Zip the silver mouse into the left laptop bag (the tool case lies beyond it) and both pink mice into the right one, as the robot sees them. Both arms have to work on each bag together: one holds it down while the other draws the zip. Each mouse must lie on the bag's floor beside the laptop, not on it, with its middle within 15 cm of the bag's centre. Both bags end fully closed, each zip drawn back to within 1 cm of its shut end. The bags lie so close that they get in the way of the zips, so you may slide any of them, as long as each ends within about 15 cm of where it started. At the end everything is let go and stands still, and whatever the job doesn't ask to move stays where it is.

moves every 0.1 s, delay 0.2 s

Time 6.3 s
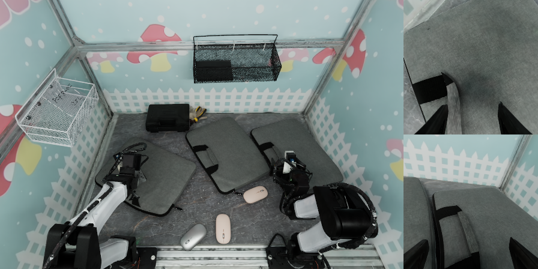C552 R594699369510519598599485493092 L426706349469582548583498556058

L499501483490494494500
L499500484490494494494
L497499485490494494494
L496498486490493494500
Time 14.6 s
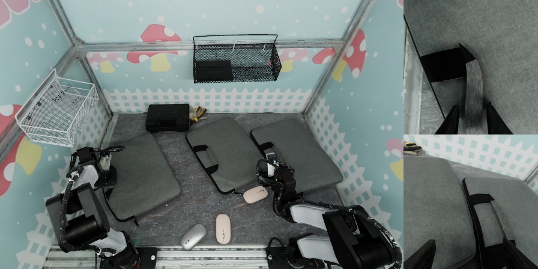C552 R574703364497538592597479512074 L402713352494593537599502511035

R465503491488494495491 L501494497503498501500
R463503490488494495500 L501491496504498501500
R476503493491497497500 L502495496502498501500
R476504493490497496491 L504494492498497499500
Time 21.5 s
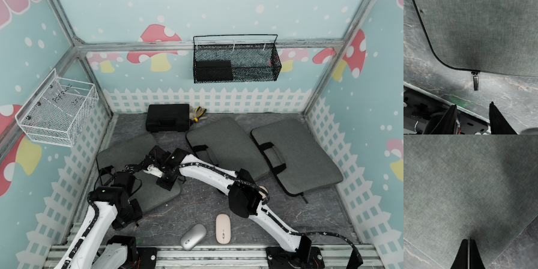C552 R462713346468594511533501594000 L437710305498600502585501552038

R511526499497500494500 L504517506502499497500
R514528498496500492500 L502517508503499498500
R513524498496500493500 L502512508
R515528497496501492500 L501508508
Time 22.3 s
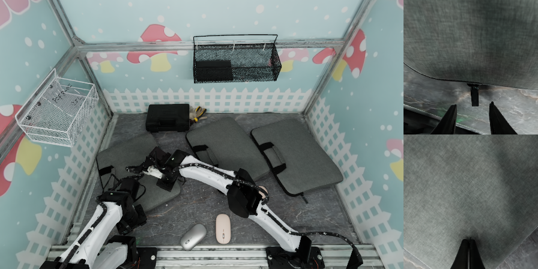C552 R461716346468594510532501595000 L439720303502600497585500552038

R522541494493501488500 L499503504500500500500
R522543494493501487500 L499503504
R522543494493501487500 L499502503
R522543494493501488500 L500501503
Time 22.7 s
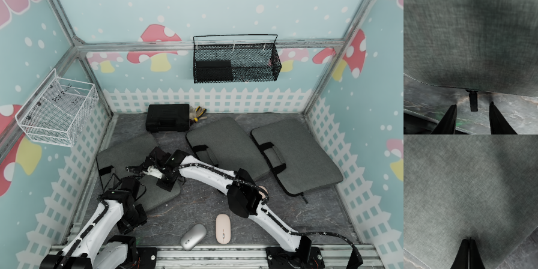C552 R461716346468594510532501595000 L439721304502600496585501553038

R522543494493501488500 L500501502
R522543494493501488500
R522543494493501488500
R522543494493501488500
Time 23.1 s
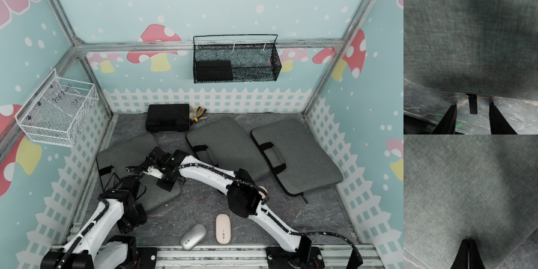C552 R461716346468594510532501595000 L439721304502600496585501553038

R522543494493501488500
R522543494493501487500
R522543494493501487500 L500500500499500500473
R522543494493501488500 L500500500499500500473
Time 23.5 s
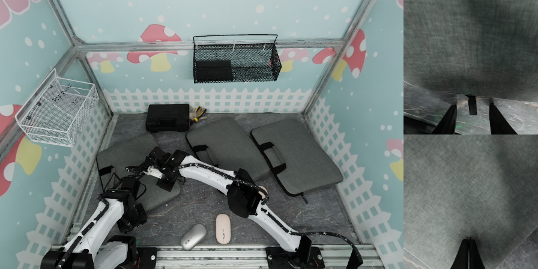C552 R461716346468594510532501595000 L439722305502600496585501553038

R522542494494501488500 L500500500500500500486
R522543494494501488500
R522543494493501487500
R523543493493501487500
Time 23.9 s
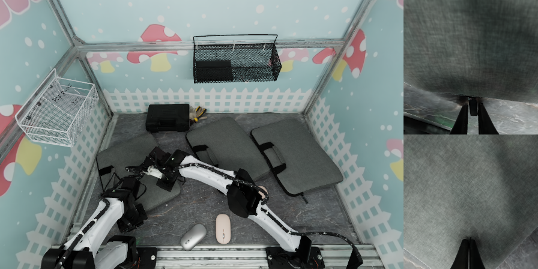C552 R461716346468594510532501595000 L439722304502600495585501553012

R522543494493501488500 L500499500500500500488
R522543494494501488500 L500499500500500500488
R522543494494501488500 L500499500500500500493
R523543494493501487500 L500500500500500500493
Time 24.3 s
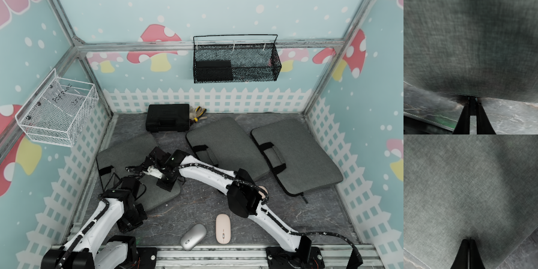C552 R461716346468594510532501595000 L438722304502600495585501553008

R523543493493501487500 L500499501500500500493
R522543494493501487500 L498503495498502500493
R522543494493501488500 L495506490496504501493
R522542494493501488500 L489506486493509501493
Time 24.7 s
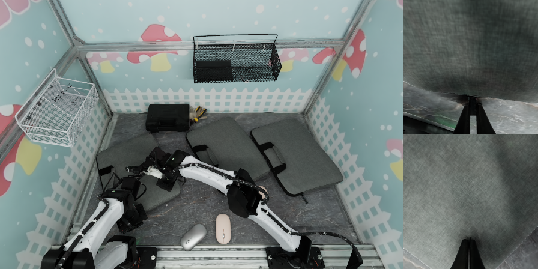C552 R461716346468594510532501595000 L438722304502600495585501553008

R522543494493501488500 L484505481491514502493
R522543494493501488500 L477505480490518502494
R522543494493501488500 L474504482491522502493
R522543494493501487500 L470504485493524502493
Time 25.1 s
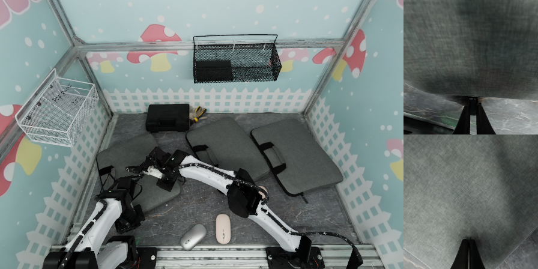C552 R461716346468594510532501595000 L436722303504600493588500547008

R522543494494501487500 L469504490496525503493
R522542494494501488500 L468504496500525504493
R522543494494501488500 L468504501502526505493
R522543494493501487500 L468503506506525505493
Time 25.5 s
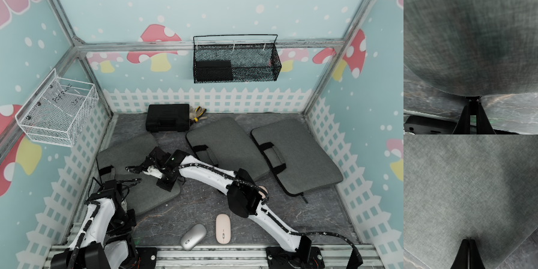C552 R461716346468594510532501595000 L430722299504599488594500534008

R523543494493501487500 L467503511509524506493
R522542494494501487500 L468502516512522506494
R522543494494501487500 L469503520513521505494
R522542494494501488500 L470503524512520505493
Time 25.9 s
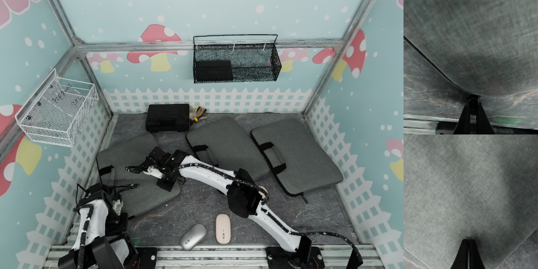C552 R461716346468594510532501595000 L422722298501600490599500513008

R522543494494501487500 L471502527511520505493
R522543494493501487500 L471501532510521505493
R523543494493501487500 L470501536510521505493
R522542494494501488500 L470501540511521505493
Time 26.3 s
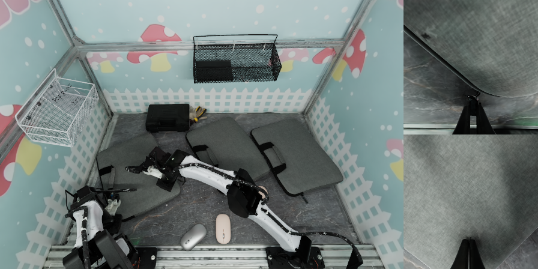C552 R461716346468594510532501595000 L416722300499600496600500497008

R522543494494501487500 L470501543512521506494
R522543494494501487500 L471502545512519506494
R522543494493501487500 L470501548513517507494
R522543494494501488500 L468500553515516507494
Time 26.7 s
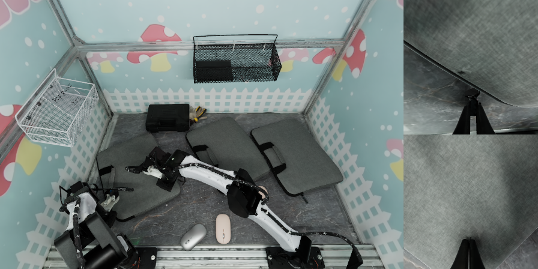C552 R461716346468594510532501595000 L410722304499600496598500481008

R522542494494501488500 L466500556517515507494
R522543494494501487500 L465499559518514508494
R523543494493501487500 L464498562519513508494
R523543494493501487500 L464498565520513507493
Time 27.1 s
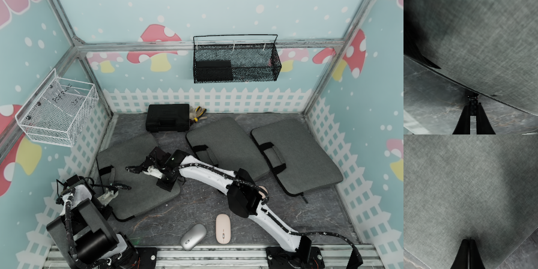C552 R461716346468594510532501595000 L403722312497600497594502465008

R522542494494501487500 L465498567520513507493
R522543494494501487500 L465498569520513507493
R522542494494501487500 L466498571521513506493
R522543494494501487500 L467499572521512506493
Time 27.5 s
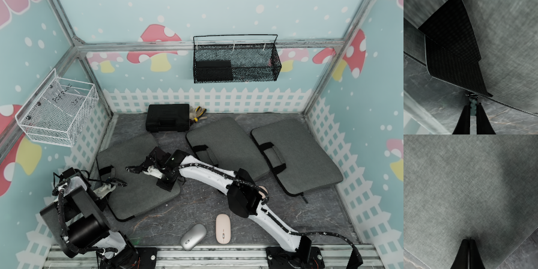C552 R461716346468594510532501595000 L396722320496600501589505454008

R522543494494501487500 L467499573521511506493
R522543494494501487500 L473499562520508506493
R522542494494501487500 L475499561520505506493
R522543494494501487500 L477500559519503506493
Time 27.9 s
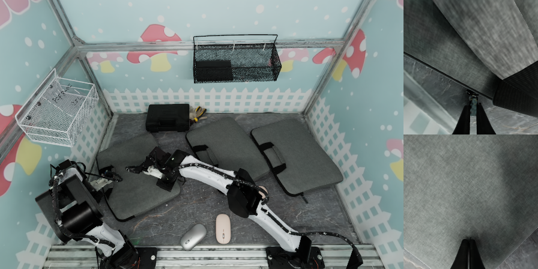C552 R461716346468594510532501595000 L390722329496600505584506447008

R522543494494501487500 L476500560518503506493
R522542494494501487500 L477500558518502505493
R522543494494501487500 L479501555518502505493
R522543494494501487500 L481501551517501505493
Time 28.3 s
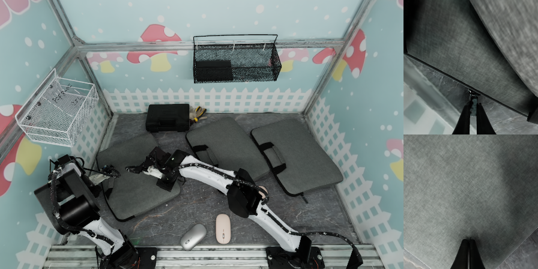C552 R461716346468594510532501595000 L386722337495599509582509444008

R522543494494501487500 L482501549517501505493
R522543494494501487500 L483501547516501505493
R522543494494501487500 L483501546516501504493
R522543494493501487500 L484502545515501504493
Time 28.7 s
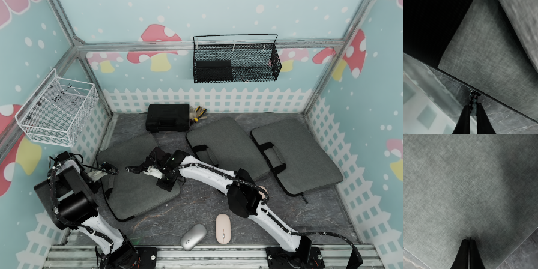C552 R461716346468594510532501595000 L384722342494599512582512444008

R522542494494501487500 L485502542514500504493
R522542494494501487500 L487502539514500504493
R522543494494501487500 L489502536513500503493
R522543494494501487500 L490502533513500503493
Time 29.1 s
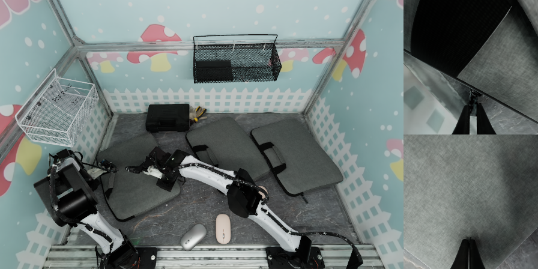C552 R461716346468594510532501595000 L382722345493599514581514444008

R522543494494501487500 L491502532512500503493
R522543494494501488500 L492502531512500503493
R522543494494501487500 L492502530511500503493
R522543494493501487500 L492502530511500503493
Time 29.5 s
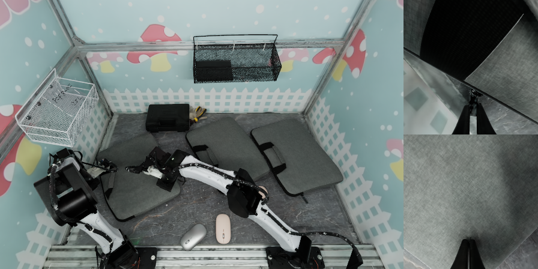C552 R461716346468594510532501595000 L381722346493599515581515444008

R523543494493501487500 L492502530511500503493
R522542494494501487500 L492502529511500502493
R522543494494501488500 L492502529511501502493
R522543494494501488500 L492502529511501502493
R522543494493501487500 L496501514505500501493
R523543494493501487500 L501500500500500500493
R522542494493501487500 L500500500500500500514
R522542494494501487500 L500500501500500500510
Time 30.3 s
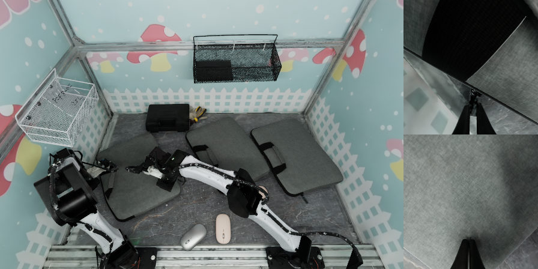C552 R461716346468594510532501595000 L381722346492598516582515444008

R522542494494501487500 L500500501500500500507
R522543494494501488500
R522543494494501488500 L500500502
R522543494494501487500 L500500502
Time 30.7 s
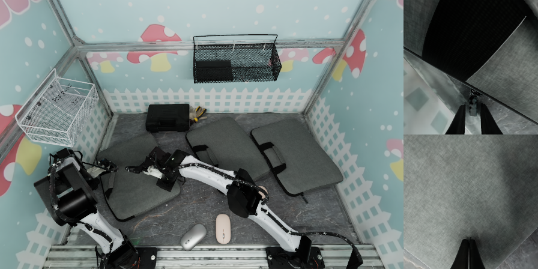C552 R461716346468594510532501595000 L381722346492598516581515444018

R523543494493501487500 L500500502
R523543494493501487500 L500499502501500500507
R522543494494501487500 L500498501501500501507
R522542494494501487500 L500491501502500502500
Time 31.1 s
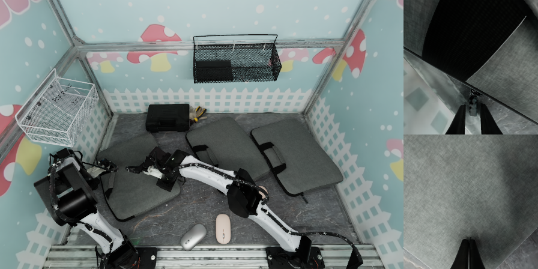C552 R461716346468594510532501595000 L381722346492598516581515444019

R522543494493501487500 L501485501504500503500
R522543494493501487500 L501473501509498503500
R522542494494501487500 L502464502513497502500
R522542494494501488500 L504464501514490497500
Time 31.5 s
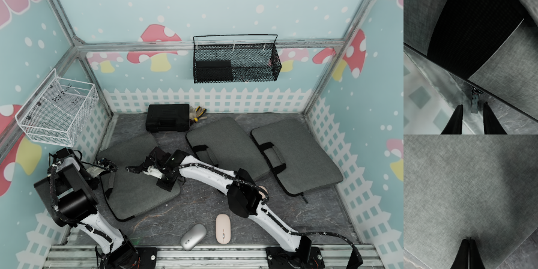C552 R461716346468594510532501595000 L381721347492598517581516444024

R522543494494501488500 L506468501513483491500
R522543494494501487500 L513478500510477487500
R523543494493501487500 L518483502508475484500
R523543494493501487500 L523485506508473485508
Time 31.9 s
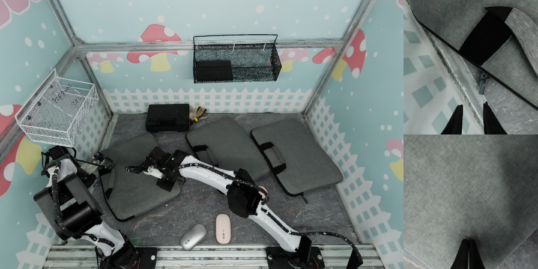C552 R461716346468594510532501595000 L381709347488595528585524454024

R522542494494501487500 L526488507508473485508
R522542494494501487500 L530490510510474486509
R522543494494501487500 L532494509511474486505
R522543494494501487500 L531497508511476488508
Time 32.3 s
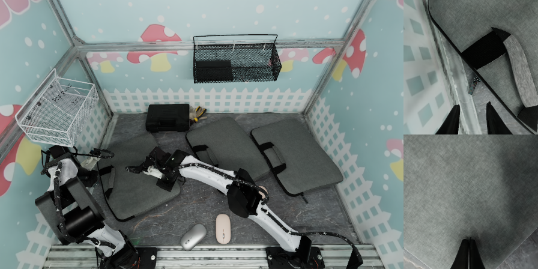C552 R461716346468594510532501595000 L386706348492595531596516478033

R522542494494501487500 L526496510511479490505
R522542494494501487500 L521495511511482492500
R522543494494501487500 L516495510510486494505
R522543494494501487500 L513496508509489495505
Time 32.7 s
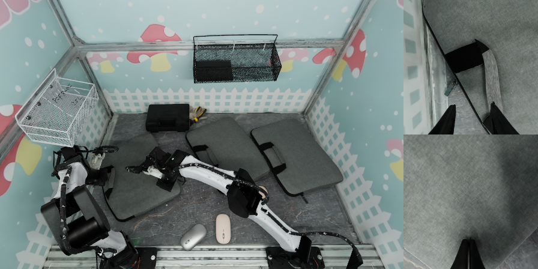C552 R461716346468594510532501595000 L396706348494593536600507499041

R522542494494501487500 L511496507507491496500
R522543494494501487500 L510496507507492496500
R522543494494501487500 L510496507506493497500
R522543494493501487500 L509497506506494497500
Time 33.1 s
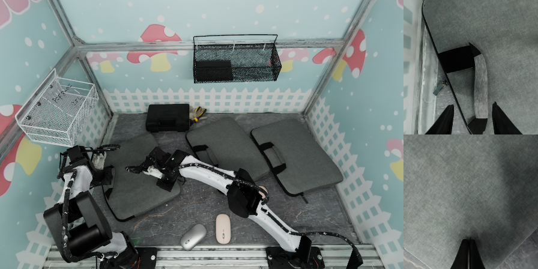C552 R461716346468594510532501595000 L400705349494592539600503509045

R522543494494501487500 L508497506505495498500
R522542494494501487500 L504497505505496499500
R522542494494501488500 L502496505504497499500
R522543494494501487500 L500496504504498500500
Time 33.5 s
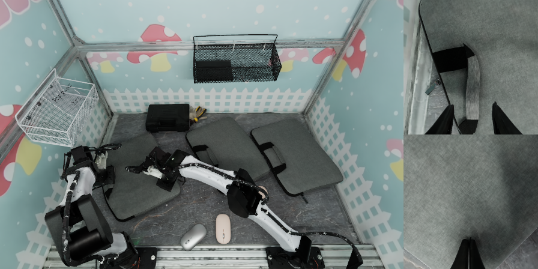C552 R461716346468594510532501595000 L403705349494591541599501513045

R522543494494501487500 L500497504504499500500
R522543494493501487500 L500496504504499500500
R522543494494501487500 L500497504503499500500
R522542494494501487500 L500497504
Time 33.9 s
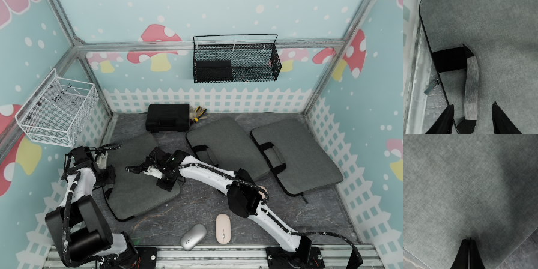C552 R461716346468594510532501595000 L403705350494591542599500515045

R522542494494501488500 L500498503
R522542494494501488500 L501499502
R522543494494501487500
R523543494493501487500
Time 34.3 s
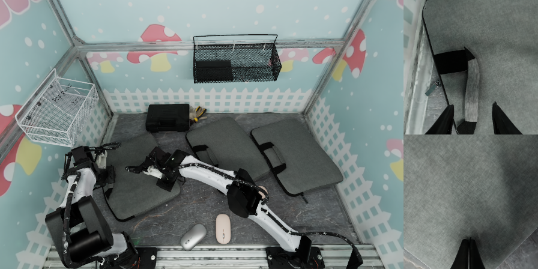C552 R461716346468594510532501595000 L403705350493590544599500516045

R523543494493501487500
R522542494494501487500
R522542494494501487500
R522543494494501487500
R515529496495501491500 L500508499501501500500
R508516498498500495500 L499515498501502501500
R501503499499500499500 L499520497
R501501500500500500500 L496514500502502502500
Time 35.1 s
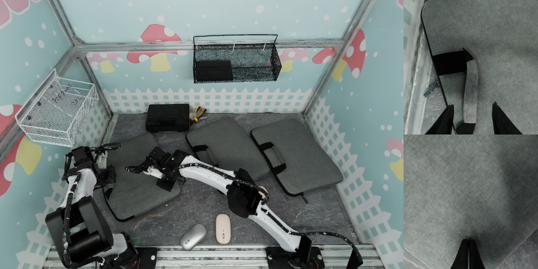C552 R461716346468594510532501595000 L404706350494589544599499516045

R503495500 L495511504503502502500
R503488501500500501500 L494512505502502502500
R505474502501502502500 L495517503
R506460503502504503500 L496521501498501500500
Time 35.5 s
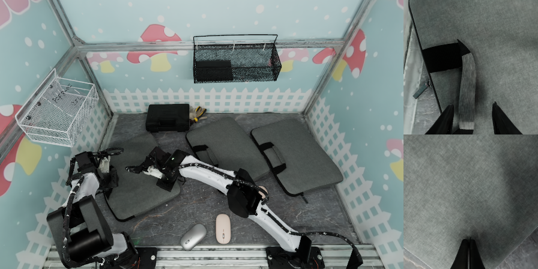C552 R461716346468594510532501595000 L405711350494589546599499515045

R507455510505509508500 L496517500498501500488
R508452517509513513500 L496509501499501501488
R519460520510516514500 L497506499498501500484
R526469525510518514500 L498505498498501500490
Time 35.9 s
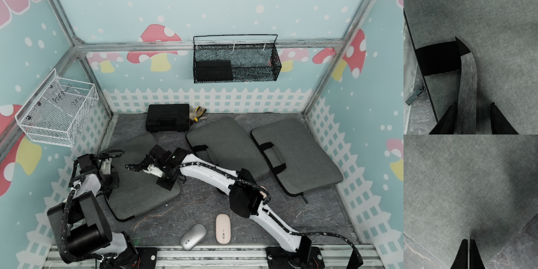C552 R463710345467594511534501594000 L404714350494589546599499514037

R532476529510520514500 L499504498498501499471
R535478531510522514500 L500504498498501499475
R527478527510519513500 L501504498498502499481
R527476525510518513500 L501503498498501499483
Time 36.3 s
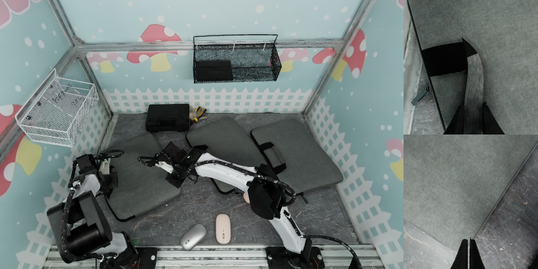C552 R473704348462590522547499588000 L403714350493588546599500515020

R530477524510518513500 L500503498498501499484
R535481521509518511500 L500502498498501499484
R539480523509519511500 L501490498494500504484
R539480523510519511500 L503477498491500509490
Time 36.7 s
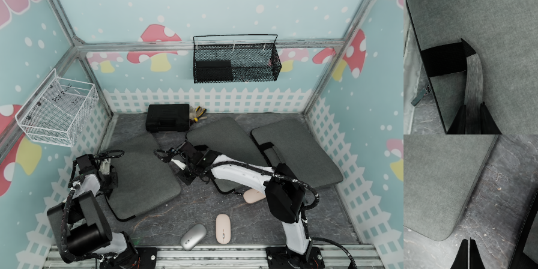C552 R484701352459585533560498580000 L403714350493588546599500514017

R538481521509518511500 L502469497489499513490
R539482521509518511500 L503463497489499516490
R540482521509519511500 L503461495488498518490
R538484520509518510500 L502463495489498517490
